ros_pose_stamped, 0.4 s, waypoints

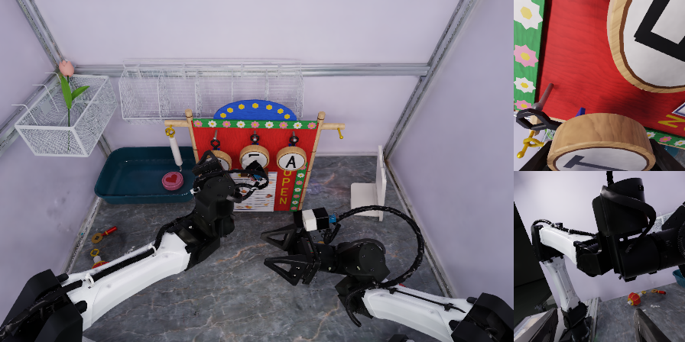R 187 -21 306, 4 96 29, 95 6 -32, 63. L 414 97 314, 99 12 -7, -2 -39 -92, 78. Camera -57 18 817, 66 -4 -75, -3 -100 2
right_pose: {position: {x: 0.1874, y: -0.0212, z: 0.3061}, orientation: {x: -0.494, y: -0.332, z: -0.478, w: 0.646}}
right_gripper: {position: 0.0627}
left_pose: {position: {x: 0.4140, y: 0.0966, z: 0.3141}, orientation: {x: -0.634, y: 0.368, z: -0.543, w: 0.410}}
left_gripper: {position: 0.0777}

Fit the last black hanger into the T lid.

right_gripper: {position: 0.0639}
left_pose: {position: {x: 0.4182, y: 0.0974, z: 0.3174}, orientation: {x: -0.636, y: 0.362, z: -0.545, w: 0.408}}
left_gripper: {position: 0.0644}
